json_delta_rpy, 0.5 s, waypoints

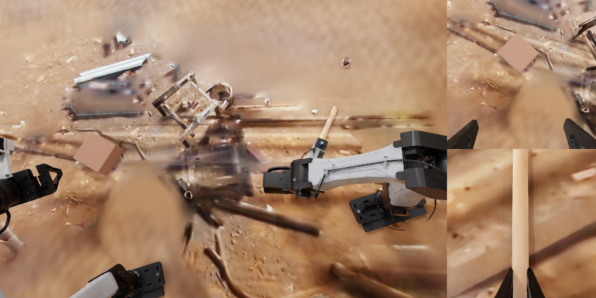R 157 -217 27, 34 -32 -89, -70 -71 -1, 16. L 281 439 310, 49 -2 -87, -2 -100 0, 94. Camera 3 -18 855, 35 3 -94, -28 -95 -14

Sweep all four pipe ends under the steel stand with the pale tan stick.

{"right": {"position": {"x": 4.7, "y": -5.3, "z": -1.3}, "rotation": {"roll": -2.5, "pitch": -1.4, "yaw": 0.8}, "grip": 0.00}, "left": {"position": {"x": -0.1, "y": -0.1, "z": 0.0}}}
